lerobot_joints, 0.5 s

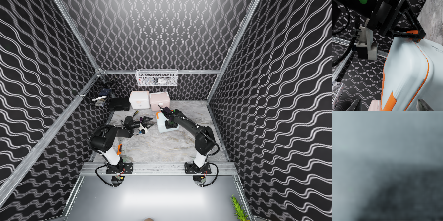R joints 37 101 87 -66 6 26, 299 -95 135, 19 3 -98, 19 -98 1, 43. L joints -14 100 35 65 64 72, 324 69 173, 22 -98 -2, -32 -6 -95, 61. Camera -119 -57 879, 63 0 -78, 0 -100 0
{"right_j1.pos": 37.5, "right_j2.pos": 100.8, "right_j3.pos": 87.1, "right_j4.pos": -66.2, "right_j5.pos": 5.8, "right_j6.pos": 26.0, "right_grip.pos": 44, "left_j1.pos": -14.0, "left_j2.pos": 100.3, "left_j3.pos": 34.5, "left_j4.pos": 64.8, "left_j5.pos": 63.6, "left_j6.pos": 72.4, "left_grip.pos": 63}

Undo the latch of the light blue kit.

{"right_j1.pos": 44.2, "right_j2.pos": 81.2, "right_j3.pos": 59.2, "right_j4.pos": -36.7, "right_j5.pos": 19.5, "right_j6.pos": 28.4, "right_grip.pos": 0, "left_j1.pos": -14.0, "left_j2.pos": 100.3, "left_j3.pos": 34.5, "left_j4.pos": 64.8, "left_j5.pos": 63.6, "left_j6.pos": 72.4, "left_grip.pos": 62}
